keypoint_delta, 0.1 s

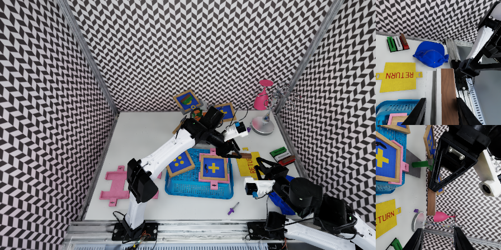R 256 585 281, -38 29 88, -1 -95 31, 39. L 195 611 347, 82 51 -25, -9 -31 -95, 39. Camera 905, -1 78 63, 100 1 0

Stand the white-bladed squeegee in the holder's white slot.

R498507506493500497495491499 L500500500504512537496488463
